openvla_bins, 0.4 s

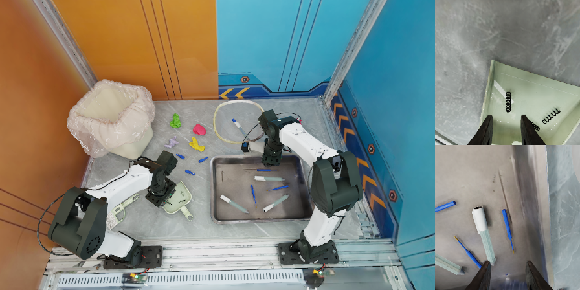R 202 64 927, 0 49 87, 21 -85 48, 37. L -202 212 905, 2 55 83, 56 -70 45, 30. Camera 912, -2 -55 -84

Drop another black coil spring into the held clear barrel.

132 141 133 122 125 120 104 128 128 128 128 128 128 84
